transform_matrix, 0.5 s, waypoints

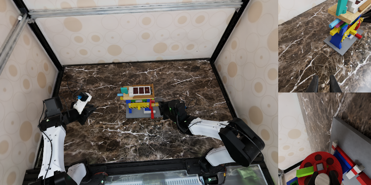R 334 -109 92, 78 36 -51, -55 0 -84, 15. L 278 253 201, 57 -63 -53, -74 -67 0, 19. Camera -113 46 927, 54 -4 -84, -7 -100 0
right matrix: 0.297 -0.545 0.784 0.334 -0.934 0.003 0.356 -0.109 -0.196 -0.838 -0.509 0.092; gripper: 0.015
left matrix: 0.355 -0.740 0.571 0.278 -0.387 -0.672 -0.631 0.253 0.851 0.003 -0.525 0.201; gripper: 0.019

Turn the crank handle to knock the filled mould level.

right matrix: 0.323 -0.504 0.801 0.361 -0.925 0.013 0.380 -0.102 -0.202 -0.864 -0.462 0.109; gripper: 0.013
left matrix: 0.355 -0.740 0.571 0.279 -0.387 -0.672 -0.631 0.252 0.851 0.003 -0.525 0.201
